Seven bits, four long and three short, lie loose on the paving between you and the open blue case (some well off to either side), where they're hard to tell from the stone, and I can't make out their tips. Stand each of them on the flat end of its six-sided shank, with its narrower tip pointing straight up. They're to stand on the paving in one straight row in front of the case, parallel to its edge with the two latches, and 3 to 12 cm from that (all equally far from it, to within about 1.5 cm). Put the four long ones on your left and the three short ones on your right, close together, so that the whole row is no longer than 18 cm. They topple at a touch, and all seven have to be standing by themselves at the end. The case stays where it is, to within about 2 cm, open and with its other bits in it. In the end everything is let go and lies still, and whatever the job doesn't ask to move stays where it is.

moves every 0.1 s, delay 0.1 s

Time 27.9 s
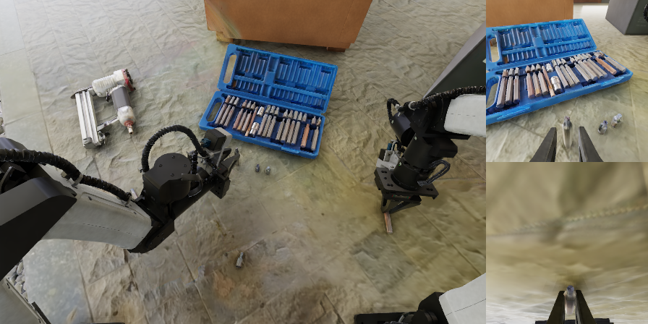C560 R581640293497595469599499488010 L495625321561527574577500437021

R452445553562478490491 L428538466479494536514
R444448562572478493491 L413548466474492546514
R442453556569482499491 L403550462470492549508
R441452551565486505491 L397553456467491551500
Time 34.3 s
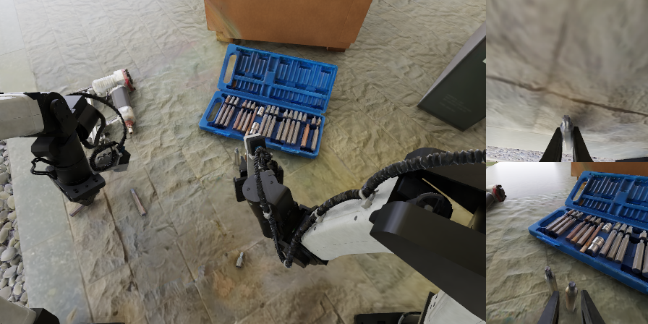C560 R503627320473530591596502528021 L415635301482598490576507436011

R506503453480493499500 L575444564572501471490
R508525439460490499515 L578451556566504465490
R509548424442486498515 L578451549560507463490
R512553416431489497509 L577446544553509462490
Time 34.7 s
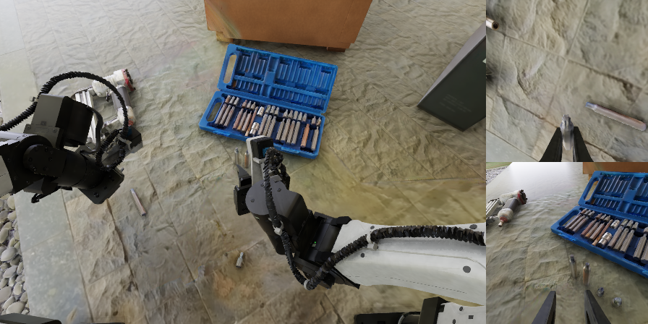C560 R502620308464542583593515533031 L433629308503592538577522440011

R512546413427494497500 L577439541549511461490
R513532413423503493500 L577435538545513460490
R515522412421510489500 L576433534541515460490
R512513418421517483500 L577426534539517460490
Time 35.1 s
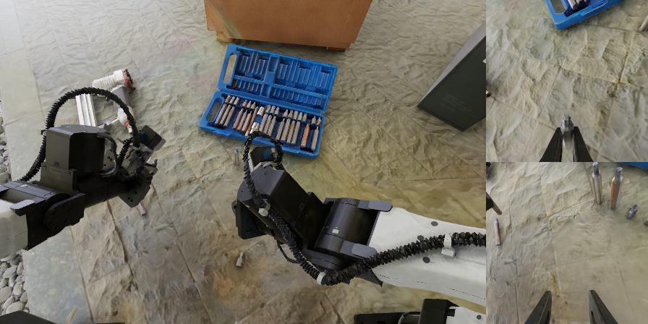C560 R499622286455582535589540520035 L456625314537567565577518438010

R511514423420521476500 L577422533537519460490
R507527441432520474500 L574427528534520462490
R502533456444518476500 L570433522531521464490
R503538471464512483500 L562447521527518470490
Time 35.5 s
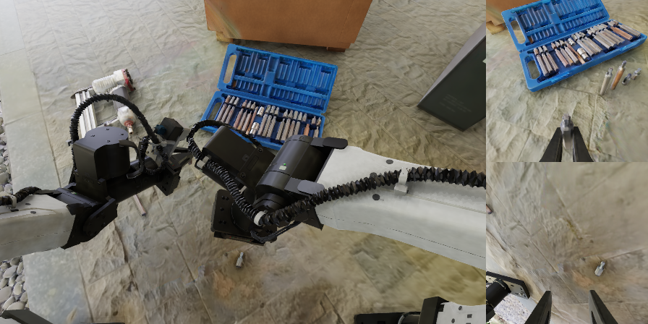C560 R493621275467594492594532486035 L474622320560545566571509430010

R503538485479506489500 L555454524524515474490
R514531486486503490500 L543462527521510480490
R522526484488502488500 L532470527518506485490
R522523485489501488500 L518483515510504491490
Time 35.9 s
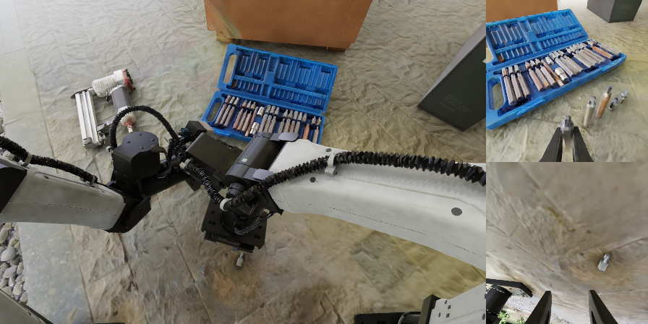C560 R491627271472594478594522476035 L488628325573533561563503423010

R521523485489501489500 L509494503503503495490
R521522486489501489500 L506486500504503495490
R520522486489501489500 L507481501505503495490
R520522486489501489500 L507481501506503495490
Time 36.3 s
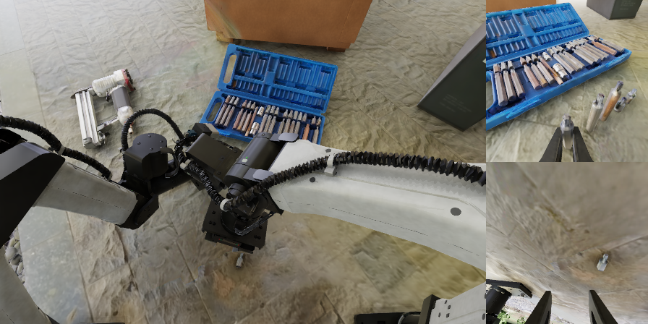C560 R492627271473594478594522475035 L489632327573533560563501422011

R520522486489501489500 L507481501506503495490
R518519488491501491500 L507480501506503495490
R513511491494500494500 L507481501505503495490
R506503495497500497500 L506481501505502495490
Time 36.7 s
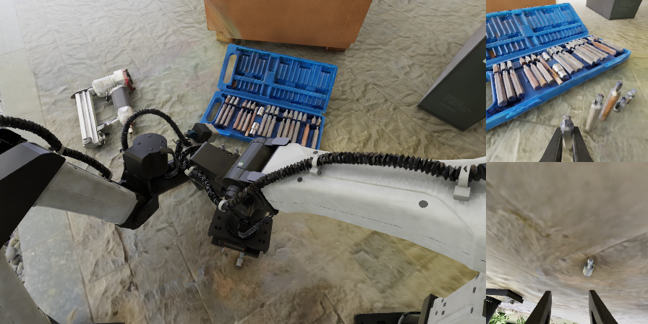C560 R496632269480594471596512473035 L490632327573533559563501422011

R502500498 L505481503506501495490
L503482504506501496490
L502485504505500497490
L501489503503500498490
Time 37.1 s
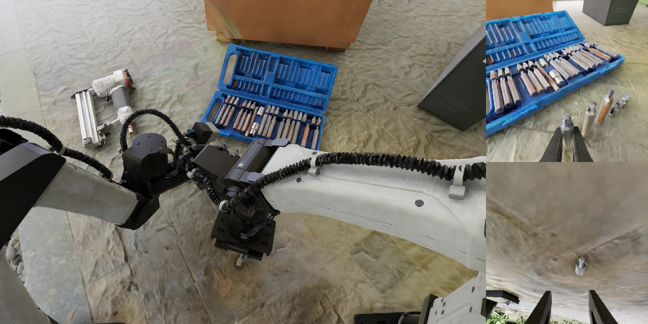C560 R497633268482593469596510473035 L491629326576529559561501421011

L500492503
L500494503
L500494503
L500494502
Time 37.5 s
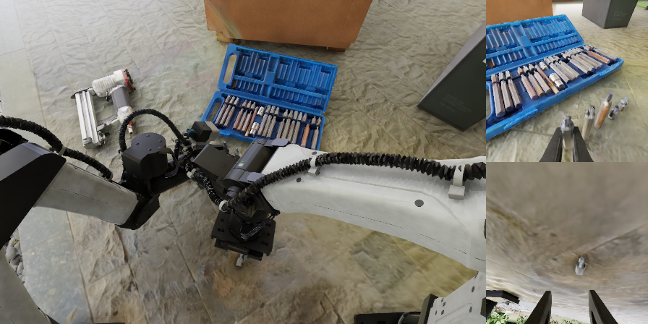C560 R497633268482593469596510473035 L491628326576528559561501421011

L500495502
L500495502
L500495502
L499496502
L499498501
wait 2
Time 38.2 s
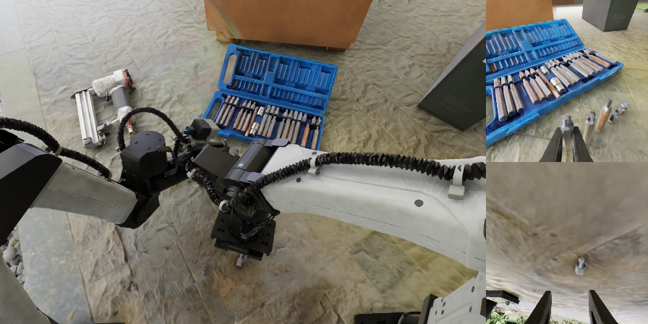C560 R497633268482593469596510473035 L491627327576527559561502421011

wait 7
L499508499498500501490
L499515498497500502490
L499518497496500503490
L499522497495500503490
L498526497494500503490
L497530496493500504490
L497533496493500504490
L497533495493500504490
L498531495493500504490
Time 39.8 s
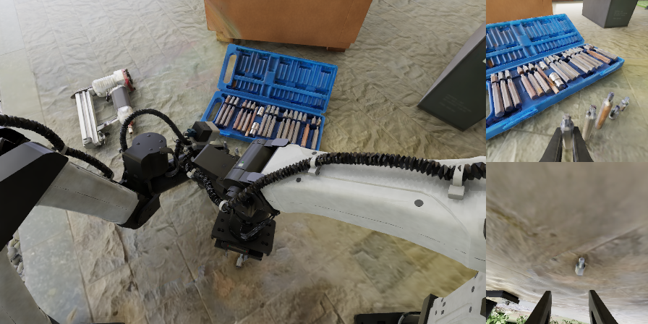C560 R497633268482593469596510473035 L491630327576529558561501421011

L498527496494500504490
L499518497496500503514
L499513498497500502511
L499511499498500502509
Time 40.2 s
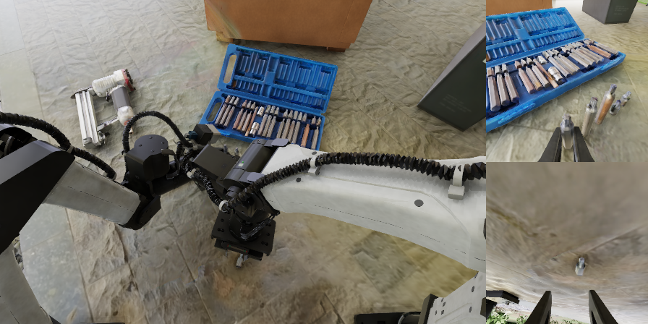C560 R497633268482593469596510473036 L491631326576530558561500421017

L498510499
L496508497
L495506495
L487499488497500502500
L479492482497500502500
L467498474486496503500
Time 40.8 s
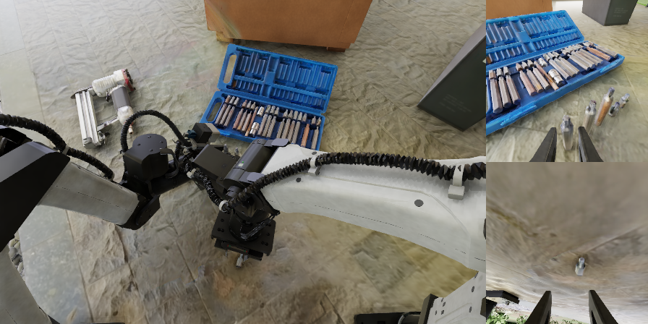C560 R497633268482593469596510473036 L490629326576529558561501421022

L461509471475492504500
L454528465455483505514
L447543460439476505514
L442548456433470506508
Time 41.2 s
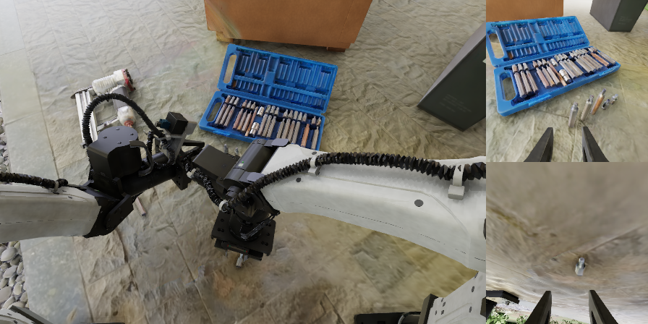C560 R497633268482593469596510473036 L480620321571536560568488427031

L438548453432466507500
L440537454434463509500
L441528453436462510500
L441522451435460512500
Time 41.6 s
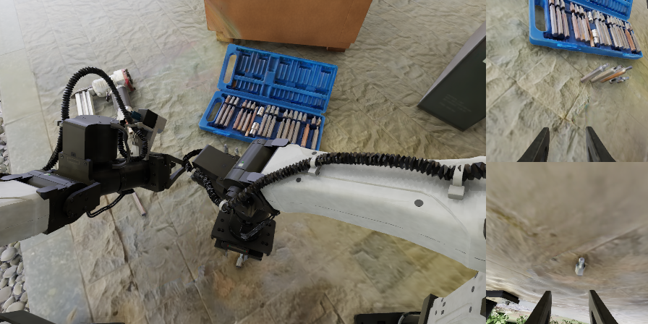C560 R497633268482593469596510473036 L464623313552571548585456473035

L440519446434459514500
L443516448433460517500
L446516451433461518500
L454528464442468516500
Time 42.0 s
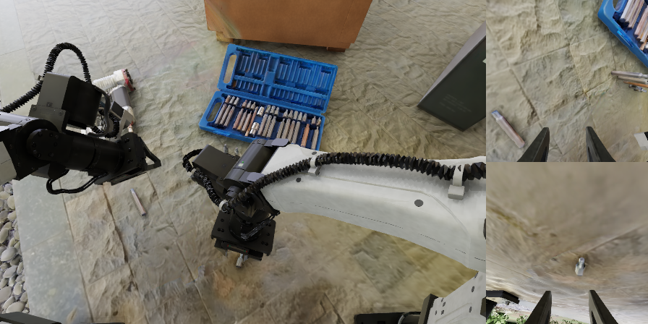C560 R497633268482593469596510473036 L452619310536589528588458521035

L461534473452474514500
L474538480468484510500
L484537486480492507500
L489528476483497506500
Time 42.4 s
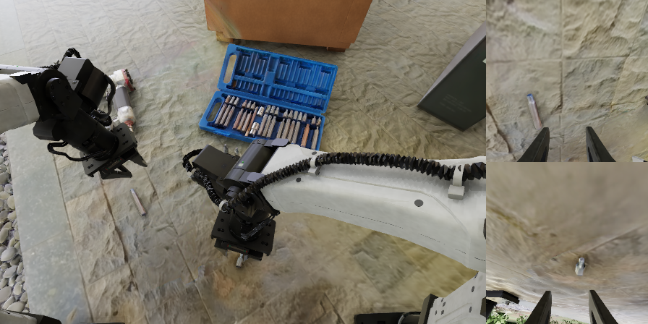C560 R497633268482593469596510473036 L443626311525597504581477553035

L489523468481499506500
L489522468482499506500
L489521469482500506500
L490521469483500506500
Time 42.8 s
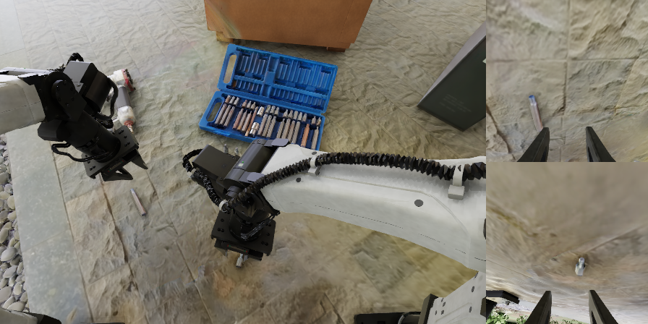C560 R497633268482593469596510473036 L443627311525597502581478555035

L490520470483500506500
L490520470483500506500
L490520470483500506500
L491517472485500505500
L493510478489500503500
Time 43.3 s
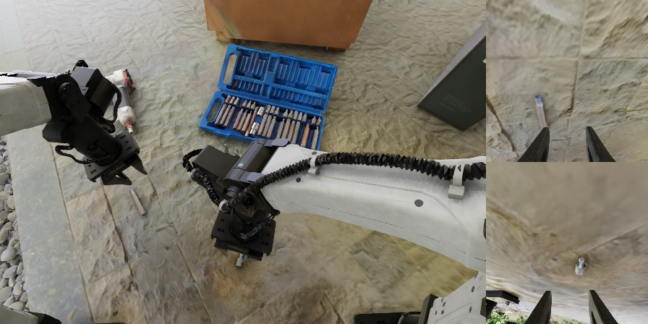C560 R497633268482593469596510473036 L442630308522597495581485556035

L496503485493500502500
L498501492496500501500
L499501496
hold
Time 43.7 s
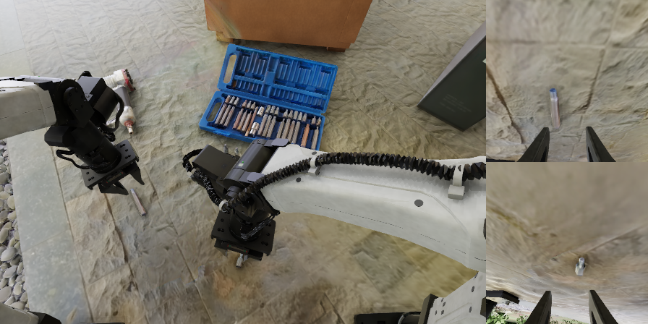C560 R497633268482593469596510473036 L441632304520597488582491557035

hold
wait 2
R502512498498500497500 L500512497496500500500
R505524496495500493500 L499524493491500501500
R507529495494500491500 L499529491488500501500
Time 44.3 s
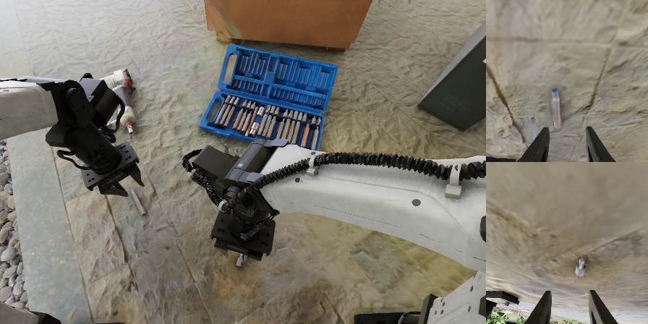C560 R497635267484593468596507473036 L440635302519597483582494558035

R508527495494500491500 L499527491489500501500
R505514497497500495500 L500514495495500500500
R502505499 L501504499
R503504498 L501502500
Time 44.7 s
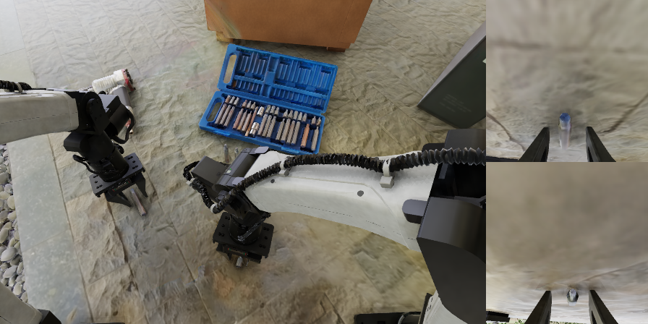C560 R499641267490593464596500473036 L440641300518595474581500558035

R503504498 L501502500
R502504498 L501502500
R502504498 L501502500
R502504498499500499464 L501502500500500500464
R502504498499500499464 L501502500500500500464
R501504498499500499485 L500502500500500500487
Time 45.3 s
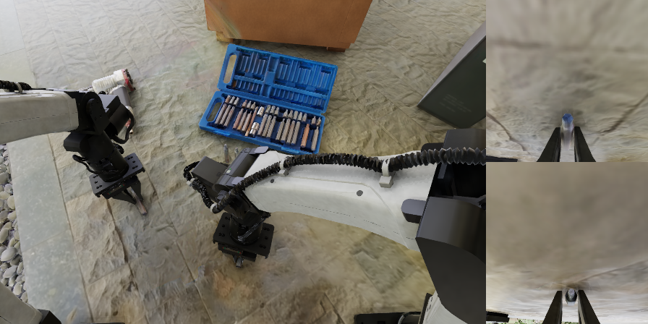C560 R499641266490593464596500473013 L440641300519595474581500558012

R501504499500500500491 L500502501500500500490
R501504499500500500491 L500502500500500500490
R502504499500500499491 L501502501500500500490
R501504499 L500502500
R501503499 L500502500
R502500500 L500499500
R502497500 L500495501
R502484501501499501491 L502482501503501499490
R503472503503498503491 L503470502505503499490
R501463516514494514491 L513460515520510495490
R500453528525489525491 L521450528536516490490
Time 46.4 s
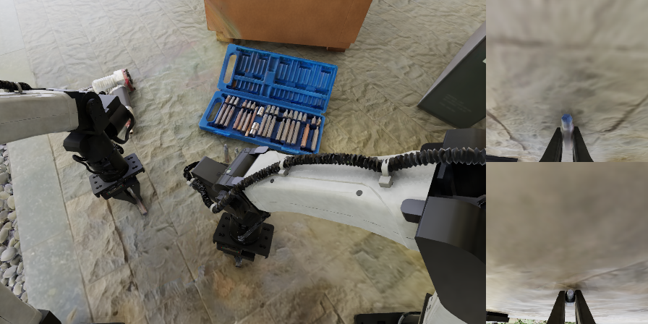C560 R499641267490593464596500473010 L440640300519595474581500558010

R498448544540484537491 L533447543554525487490
R494450556552481543491 L541452555566531485490
R493454561560481541491 L547455558568534485490
R493452563564482538491 L549451560569534485490
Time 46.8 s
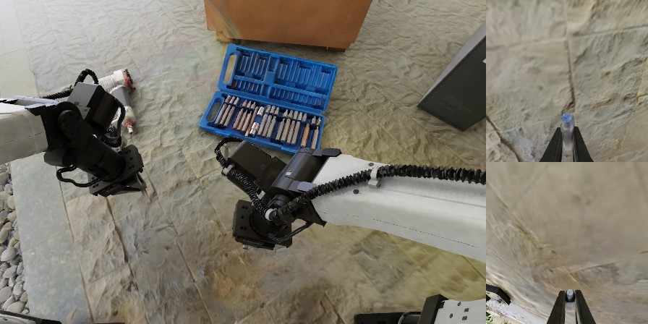C560 R503633275465593491594534491010 L446632304524597509590474535011

R496449561564485532491 L550446556567533487490
R500444557564488527491 L550440550566533489490
R504443553563491521491 L549436545564532490490
R508442550562494517491 L548433541562531491490
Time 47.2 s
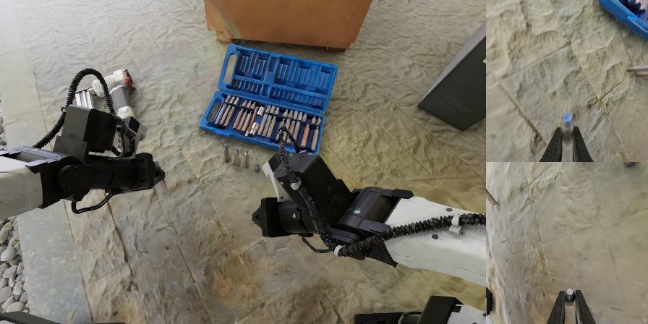C560 R508631288443578527582551525010 L456630311539582542592460493011

R511442549561497513491 L548431538561529493490
R513440547560499510491 L548429535561528493490
R514438546559501506491 L548431531560527494490
R515438545557503503491 L545435528559525495490
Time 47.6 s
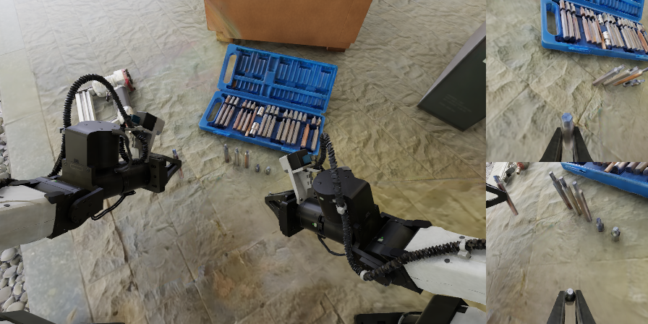C560 R515629298438557555578538549010 L466626317553560559584468457011

R514440545554505500491 L546432528559523496490
R514439544552507499491 L546425529560522495490
R509449542544507500491 L543436529553518495490
R505461538537506501491 L539449527545515494490
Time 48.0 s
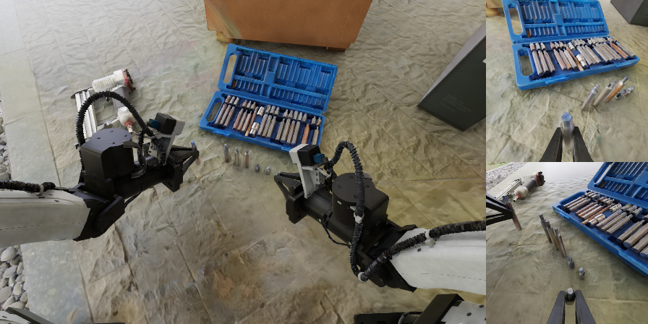C560 R520626309443536574581513557010 L475624323565540565574488434011

R499478531525504502491 L535462528534511494490
R493486529518502503491 L531468528527509494490
R494492519510501502491 L522477518517507496490
R499501508504501499491 L516488507509506498490
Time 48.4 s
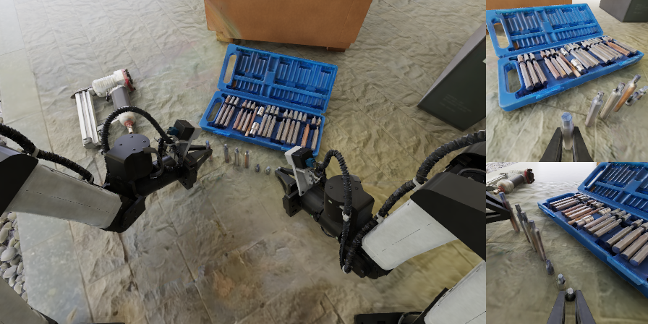C560 R521635316447534578583501556010 L481631328568534565569497428011

R501493504504501500491 L513481503509506497490
R500487505505501502491 L513480503509506497490
R499482506507501502491 L513480503509506497490
R499482505507500503491 L513480503509506497490
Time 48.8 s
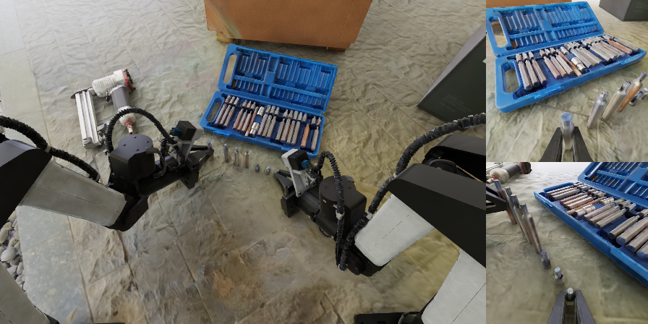C560 R522638316448537577583500555010 L482632328569533565569498428011

R499481506507500503491 L513480503509506497490
R499480506507500503491 L512480503509505497490
R499480506507500503491 L510481504508504498490
R498481505506500503491 L506481505507502498490
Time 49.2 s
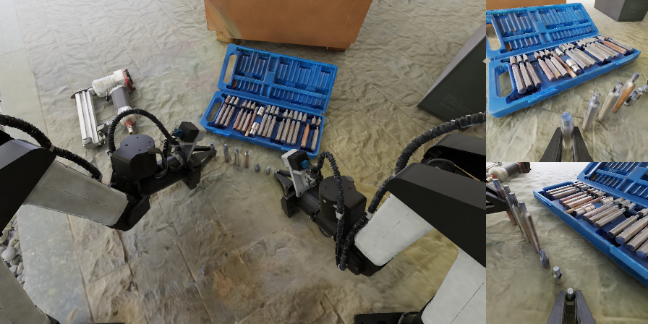C560 R522639316449536578583500555010 L484632328571532562566499425011

R498483504505500503491 L503483506507500498490
R498485503504500503491 L501486505505499498490
R499490502503500502491 L500489503504499498490
R499496501 L499492503
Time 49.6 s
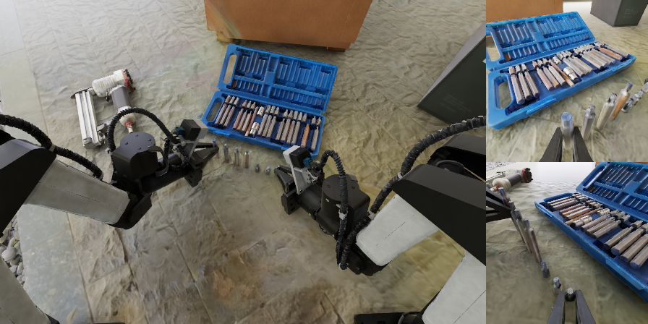C560 R521635317448532579583499555010 L485629329573529562565501424011

L499494502
L499496501
L499497501
L499498501
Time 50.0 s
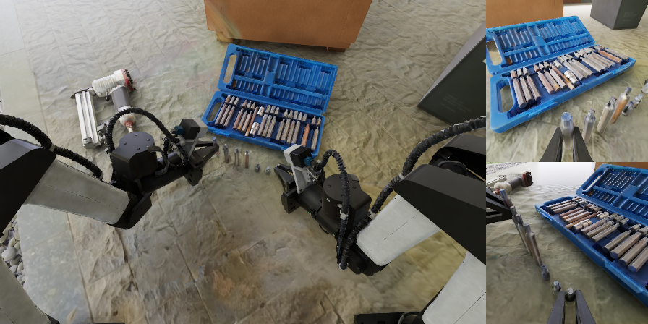C560 R521634317448531580583499555010 L485628329573527563565502424011

L499498501
L499498501
L499498501
L499498501
L499498501
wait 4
R501509498497500498491 L499508499498500501490
R503518497495500497491 L499514498496500502490
R503522496494500496491 L498518498495500502490
R503525495493500496491 L498522497494500502490
R504528494493500495491 L498526496493500503490
